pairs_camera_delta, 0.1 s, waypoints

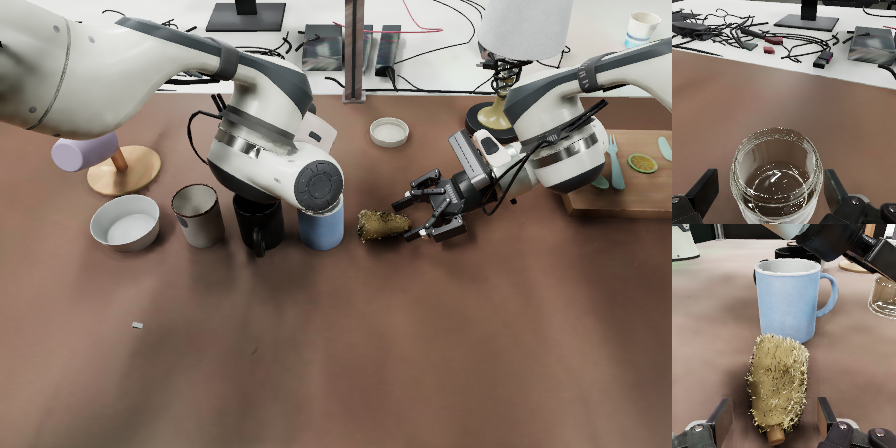R 121 -4 870, -87 42 24, -18 -74 65, 71. L -123 -140 933, -29 -27 92, 94 -27 22, 87. Camera 676, -1 -65 -76

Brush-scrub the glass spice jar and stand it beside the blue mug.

R: position x=-15 y=+6 z=+5 rotation rx=+0.1 ry=+0.2 rz=+0.1 grip=-1 | L: position x=-5 y=-10 z=+23 rotation rx=-0.2 ry=+0.4 rz=+0.4 grip=+1
